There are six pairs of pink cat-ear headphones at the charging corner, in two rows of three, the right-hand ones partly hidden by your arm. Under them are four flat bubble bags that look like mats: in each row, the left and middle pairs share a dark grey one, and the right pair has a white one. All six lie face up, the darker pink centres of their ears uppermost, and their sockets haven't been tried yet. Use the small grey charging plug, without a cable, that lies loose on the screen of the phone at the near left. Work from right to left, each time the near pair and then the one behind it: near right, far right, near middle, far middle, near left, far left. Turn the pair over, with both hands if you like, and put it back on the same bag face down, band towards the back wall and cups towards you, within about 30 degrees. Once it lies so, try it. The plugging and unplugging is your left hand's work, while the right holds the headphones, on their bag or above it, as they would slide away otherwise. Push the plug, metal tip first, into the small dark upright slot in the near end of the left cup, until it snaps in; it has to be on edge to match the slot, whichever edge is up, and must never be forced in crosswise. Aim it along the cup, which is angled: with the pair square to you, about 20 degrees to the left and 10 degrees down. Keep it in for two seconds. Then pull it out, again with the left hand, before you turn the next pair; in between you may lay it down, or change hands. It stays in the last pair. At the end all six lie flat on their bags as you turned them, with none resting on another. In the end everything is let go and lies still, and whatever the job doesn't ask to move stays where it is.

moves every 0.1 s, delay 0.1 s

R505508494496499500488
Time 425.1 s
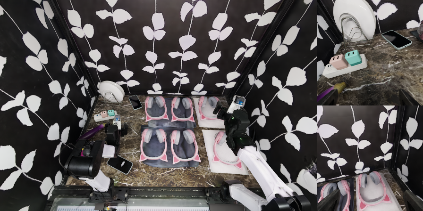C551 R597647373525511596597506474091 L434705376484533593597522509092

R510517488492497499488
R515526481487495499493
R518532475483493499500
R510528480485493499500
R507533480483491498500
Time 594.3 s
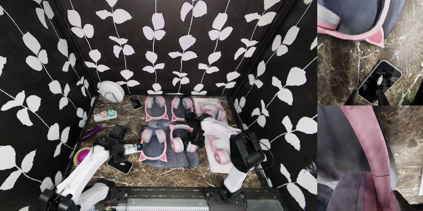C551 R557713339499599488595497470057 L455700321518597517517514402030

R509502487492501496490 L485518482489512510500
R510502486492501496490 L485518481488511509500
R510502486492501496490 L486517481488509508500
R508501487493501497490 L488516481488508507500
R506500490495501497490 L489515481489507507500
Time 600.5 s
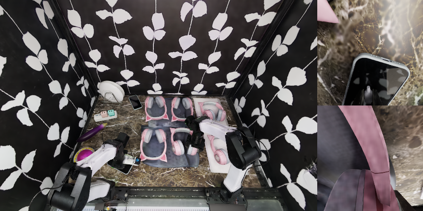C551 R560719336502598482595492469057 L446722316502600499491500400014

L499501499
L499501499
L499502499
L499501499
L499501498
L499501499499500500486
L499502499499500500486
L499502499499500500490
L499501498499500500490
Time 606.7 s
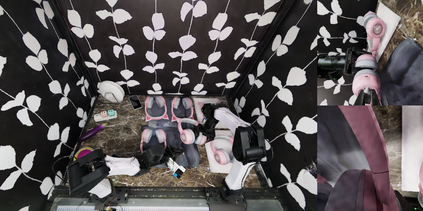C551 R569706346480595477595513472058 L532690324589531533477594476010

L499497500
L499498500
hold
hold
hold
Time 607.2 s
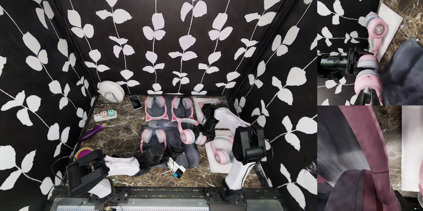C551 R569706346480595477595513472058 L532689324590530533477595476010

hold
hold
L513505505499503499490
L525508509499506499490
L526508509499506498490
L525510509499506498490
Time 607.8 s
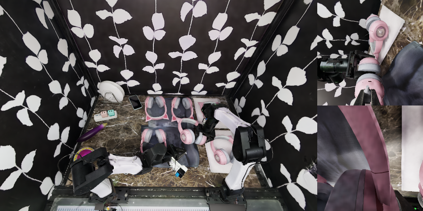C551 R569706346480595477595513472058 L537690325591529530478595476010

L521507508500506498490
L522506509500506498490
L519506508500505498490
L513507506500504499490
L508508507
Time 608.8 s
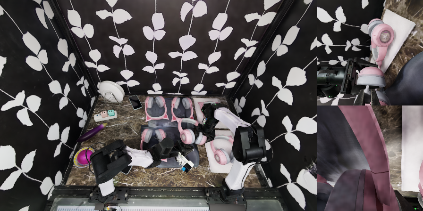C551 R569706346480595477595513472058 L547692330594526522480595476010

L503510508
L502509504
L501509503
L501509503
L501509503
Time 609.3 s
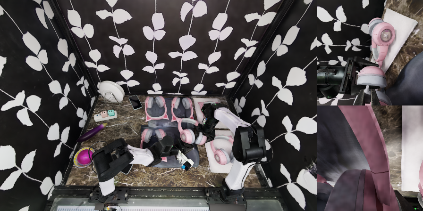C551 R569706346480595477595513472058 L547692331594525521480595476010

L501510504
L500509503
L500505502
hold
hold
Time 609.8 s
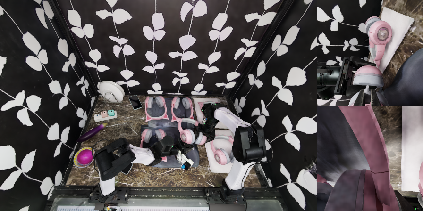C551 R569706346480595477595513472058 L547694332594527521478595477010

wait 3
L499501502500499500490
L498501504500497501490
L498502505500496501490
L497503507500495501490
L496503508501494502490
L496503509501493502490
L496504510501493502490
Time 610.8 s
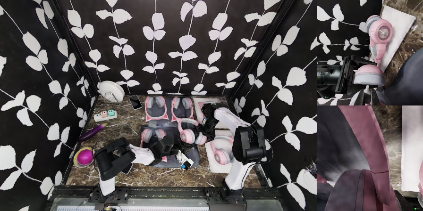C551 R569706346480595477595513472058 L547694333594526523479595477010

L496504510501493502490
L496504508500494502490
L497503506500495502490
L497503505500496502490
L497503505500496502490
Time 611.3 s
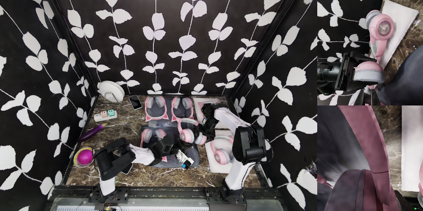C551 R569706346480595477595513472058 L547694335593527526479595477010

L497503504500496502490
L498502504500497501490
L498501503
hold
hold
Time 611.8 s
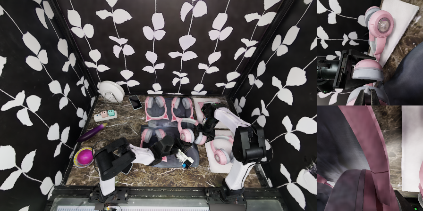C551 R569706347480595478595513471058 L546695336592528528478595477010

hold
R500500494498499500490 L493501509
R500499490496498500490 L487501516500498500490
R500499489496498500490 L486502516
R501498483494497500490 L483502518
R501498478491496500490 L481502519
R501497475490495500490 L480502520500497501490
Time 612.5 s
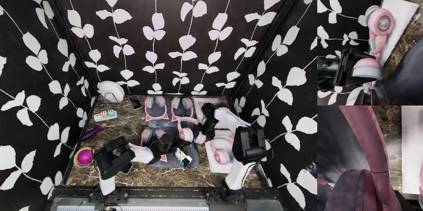C551 R569706348480596481595514471058 L544695338593528526478595476010

R500497473489495500490 L481501520500496501490
R500497473489495500490 L482500516500497501490
R500497473489494500490 L480500517500497500490
R501497474489494500490 L479499517500498500490
R501497474490494500490 L478499517500498500490
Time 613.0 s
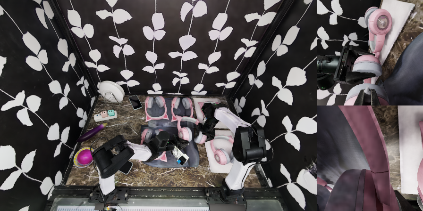C551 R570706348482596481595512471058 L542695339594527522478595476010

R501497474490494500490 L479498517501498500490
R500498474489494501490 L482499516501496501490
R500497474489494501490 L485499515501495501490
R499497473489494501490 L487499515501494501490
R499497473489494501490 L487499515501494501490
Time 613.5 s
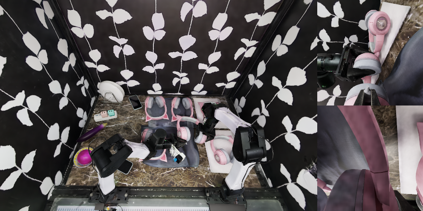C551 R570707348482597481595512471057 L539695340595526518478595476010

R499497473489494501490 L488499515501494501490
R500497474489494501490 L488499515501493501490
R499497474489494501490 L488499515501493501490
R499497473489494501490 L488499515501493501490
R500497474489494501490 L489500514501493501490
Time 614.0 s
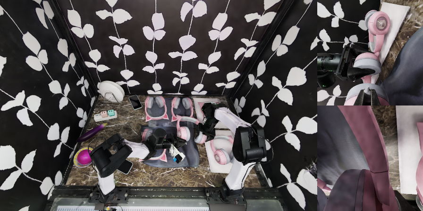C551 R570706348482597481595512471057 L539695341595526517478594476010

R500497474489494501490 L490500514501494501490
R500497474489494501490 L490500513501494501490
R499497474489494501490 L490500513501494501490
R499497474489494501490 L491500513501493501490
R500497474489494501490 L491500513501493501490
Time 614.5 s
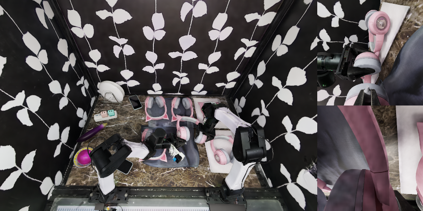C551 R570706348482597481595512471057 L538695341595526517478594476010

R500497474489494501490 L491500513501493501490
R500497474489494501490 L491500513501493501490
R499497474489494501490 L491500513501493501490
R499497474489494501490 L491500513501493501490
R500497474489495501490 L491500513501493501490
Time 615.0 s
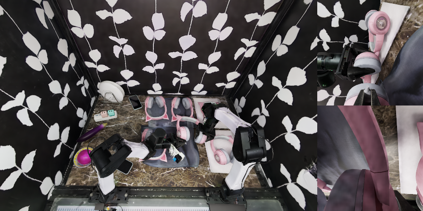C551 R570706348482597481595512471057 L538695341595526517478594476010

R500497474489494501490 L491500513501493501490
R499497474490494501490 L491500514501493501490
R499497474490494501490 L491500513501493501490
R500497474490495501490 L491500513501493501490
R500497474490494501490 L491500513501493501490
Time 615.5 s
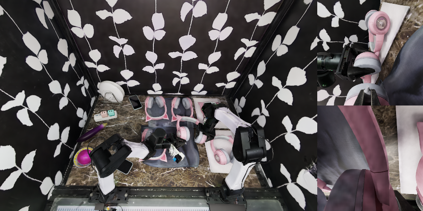C551 R570706348482597481595512471057 L538695341595526517478594476010

R500497474489494501490 L491500514501493501490
R500497474490494501490 L491500513501493501490
R499497474490494501490 L491500513501493501490
R499497474490494501490 L491500514501493501490
R500497474490494501490 L491500513501493501490
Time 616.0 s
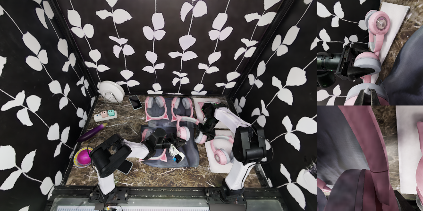C551 R570706348482597481595512471057 L538695341595526517478594476010

R500498474489495501490 L491500513501493501490
R500498474489494501490 L491500513501493501490
R498498483493497502490 L501500506502492501490
R496500493497500502490 L511501499502490502490
R496500492497499502490 L520501494503489502490
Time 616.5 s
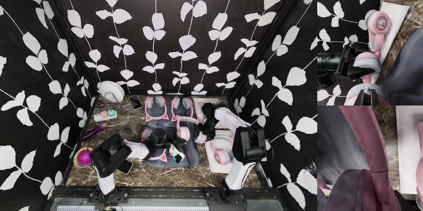C551 R570706348482597481595512471057 L539695340595527519478595476010

R496499493497499502490 L525501489502490502490
R497500494497500502490 L523499483500496500490
R498501496 L519498478499501499490
R499501499 L517496472498506498490
R498502501 L518495465497510497490
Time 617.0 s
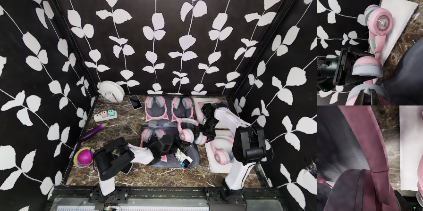C551 R569706346481596477595512472057 L545695336591528529478595478010

R498502502 L516495468497511497490
R499503505 L513496472497510497490
R499503507503502501490 L500498475494507500490
R500503508503502500490 L489500475492504503490
R494501500503502496490 L474503473488501507490
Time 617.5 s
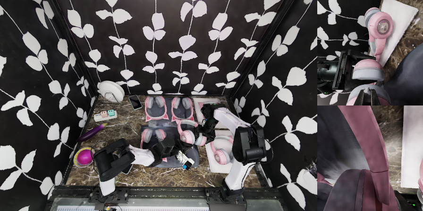C551 R569706344481595475596512473057 L546695334591529530478595476010

R489500493504503492490 L464507472485499510490
R490499493504503491490 L472510474485500509490
R489497482502502487490 L469515479484497510490
R489498478501503484490 L464521482483495513490
R492499478500503484490 L465522482484496513490
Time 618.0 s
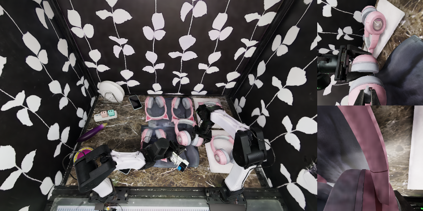C551 R563705343486597481596508471057 L534693329586539532473589464010

R494508480499503486490 L462518484484494512490
R499517485500504487490 L459520484483493513490
R504519488499503488490 L463522483484494513490
R505519492500502491490 L460522483483493513490
R504520497500501494490 L458523482481492514490
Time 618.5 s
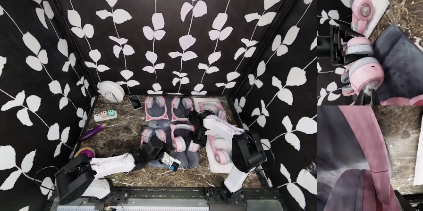C551 R559709337497598481595497469057 L520695328576554536467580450010

R506519497500500494490 L462522483483494513490
R506514497499500495490 L459522482482493513490
R505509497499499495490 L457522481481493514490
R505507497498499495490 L462519482483494512490
R506506495497499494490 L461517481483493512490
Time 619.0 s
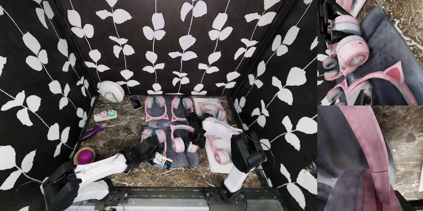C551 R558713337497599484595498468057 L504699326562569537465566434010

R507506494497499494490 L460516481482493512490
R507506494496499494490 L466512482484494510490
R506506494496499495490 L465510482484493510490
R505505494496499496490 L463509482483493510490
R504501495498499497490 L467507484484494509490
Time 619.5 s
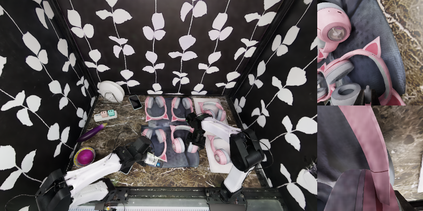C551 R559714337500599483595494468057 L489703324546583533466551421010

R502499496 L465507483484493509490
R501499498 L464508480483493510490
L469507481484495508490
L467507480484494509490
L465507480483494509490
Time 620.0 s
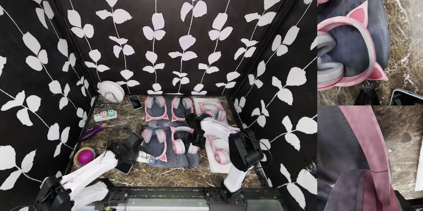C551 R560714336503598482595492469057 L473705323529592527474534410010

L469506481485496508490
L467506481484495509490
L465508480483495510490
L470507482484496508490
L468508481483496509490
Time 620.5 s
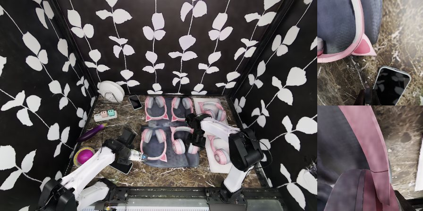C551 R560714336503598482595492469057 L459706321514598517485519403010

L469508481483496508490
L477506483485497506490
L486512483488500503490
L494516485491502501490
L497519485491502500490
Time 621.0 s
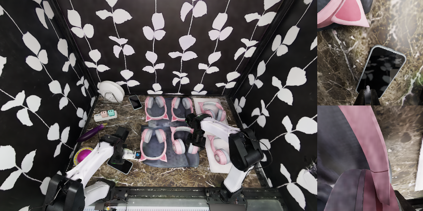C551 R560714336503598482595492469057 L447709319502600507493507401010

L498521485491501500490
L501519487493502499490
L503516488494502498490
L505515488495502497490
L505514488494502497490
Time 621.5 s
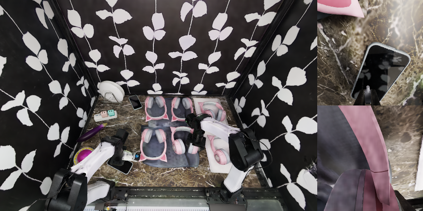C551 R560714336503598482595492469057 L445714319499600504493504400010

L505514487494502497490
L505514488494502497490
L505512487494502497490
L505509487494502497490
L505506487494502497490
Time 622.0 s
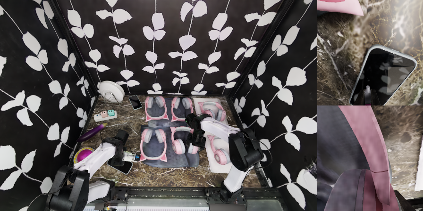C551 R560714336503598482595492469058 L445718319499600505494505400010

L505505486494503497490
L505506485493503497490
L505505486494502497490
L505503489495501497490
L504501492496501497490
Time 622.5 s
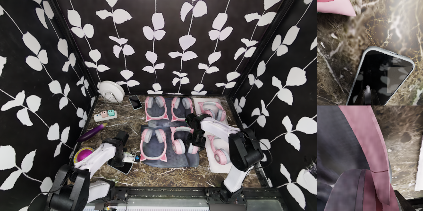C551 R560714336503598482595492469058 L446719317500600502492502400010

L503500495497501498490
L502500497
hold
hold
hold
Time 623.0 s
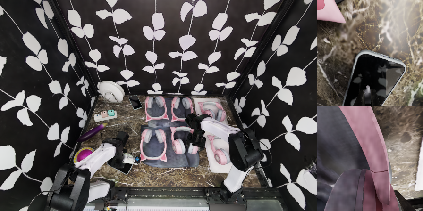C551 R560714336503598482595492469058 L446719316502600499492499400010

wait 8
R500505500 L500502501
R500509500 L500505502
R500512500 L500508501
R500513501 L500509501
R499513502 L499508500
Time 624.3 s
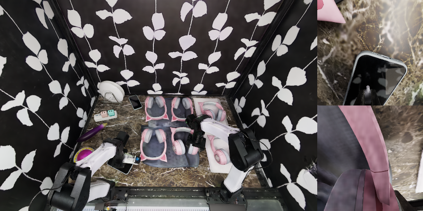C551 R560716335503598482595492469058 L446720316502600498492499400010

R499513502 L499506500
R499511502 L499504500
R500510501 L499504499
R500508500498500500514 L499504499501500501518
R500508499497500499512 L499504498501500501518
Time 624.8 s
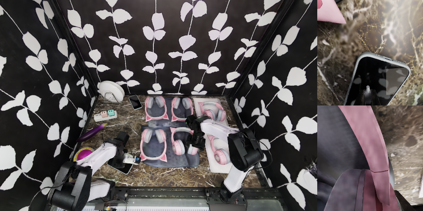C551 R560718336502599484595493469058 L447721316502600499491499400012

R500508499497500499511 L499503498500499501515
R501507499
R501507499
R500506500
R500488503 L500485501
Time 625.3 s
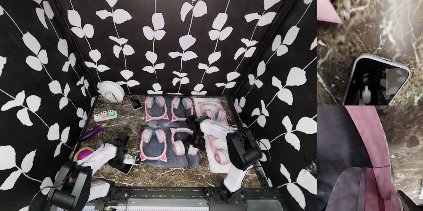C551 R560719335503598482595492469069 L446722316502600499491499400027

R499470507 L500470501
R499448510 L500453501
R502434508 L500443501
R507441515502499499500 L498459495
R510453521504497499500 L497478489496500501500
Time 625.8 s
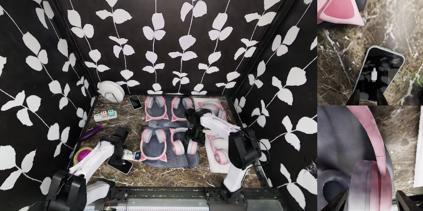C551 R558706342501599484595494468069 L447709319503600504492504400027

R513468519503496498500 L496493487495500501500
R515485525505495496469 L498495491496500501500
R515500532506494495469 L499495496
R515508538508494495484 L499495497
R512507535509495496500 L500495500
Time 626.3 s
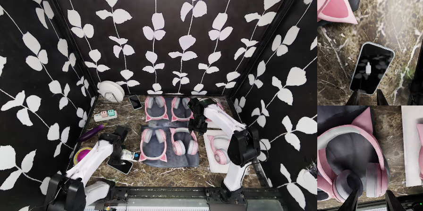C551 R560698354502600492596496471039 L446707316501600499492499400027

R510504540512494497500 L501496501
R509503545514494497500 L501497502
R509504552515494497500 L500498501
R509505544513495497500
R509505545513495497500
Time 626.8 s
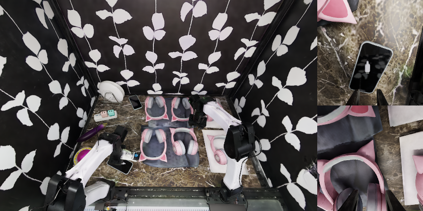C551 R563701367503600503597497474039 L446706316501600499492499400027

R509503547514494497500
R509503554516494497500
R509503546514495497500
R509503546514495497500
R509502547514495497500
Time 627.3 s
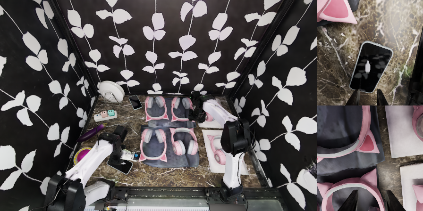C551 R565704381504599515598499479039 L446706316501600499492499400027

R509501549515495497500
R509501544514495497500
R508500539512496497500
R506498535511496498500
R505497531510497498500
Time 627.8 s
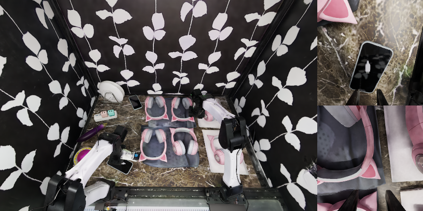C551 R567707394504596526599500483039 L446706316501600499492499400027

R506497527509498498500
R506497524508498498500
R506497522508498498500
R506497521508499498500
R506497521508499498500
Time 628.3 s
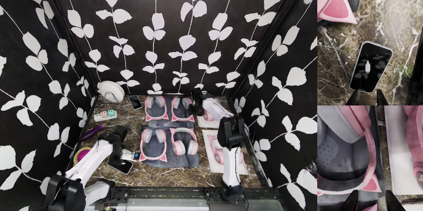C551 R567708400504595532599501486039 L446706316501600499492499400027

R506497521507499498500
R506497518506499498500
R505496515505499498500
R505495512505500498500
R504495512505500498500
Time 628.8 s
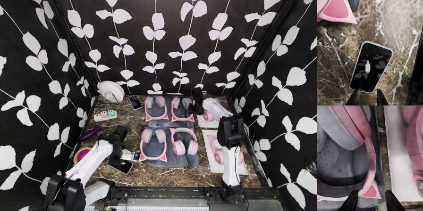C551 R568708402504594534599501487039 L446706316501600499492499400027

R504495511505500498500
R504496511505500498500
R504496510504500498500
R503497507
R502498504
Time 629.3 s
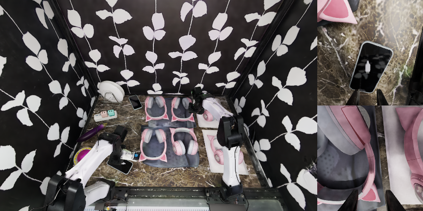C551 R569707405505593538599500487039 L446706316501600499492499400027

hold
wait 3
R500509503
R500518507501501500500
R501526511
R502528511
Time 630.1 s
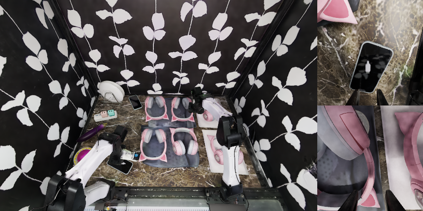C551 R569709407506592539599499487039 L446706316501600499492499400027

R502526509
R502521507
R501517505
R501513505
R500511504
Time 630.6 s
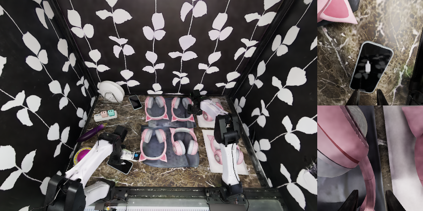C551 R569718410506592539599499486039 L446706316501600499492499400027

R501511503
R501510503
R501509504
R500508503
R500505502
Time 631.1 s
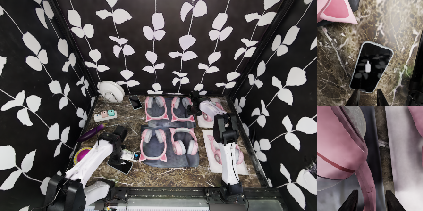C551 R570722411507592539599499486039 L446706316501600499492499400027

R500501502
R500499501
R499499501
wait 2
R499500501500500501461
R500500500500500501461
